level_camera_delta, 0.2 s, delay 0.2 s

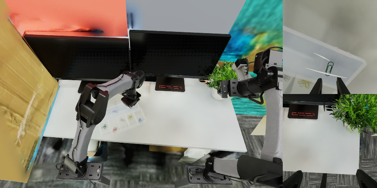R 385 517 373, 1 88 47, 100 -1 -2, 92. L -49 799 465, -1 100 -3, 69 2 72, 26. Camera 838, 1 82 57, 100 -1 0

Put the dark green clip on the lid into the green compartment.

R500500500 L498503503501499501501
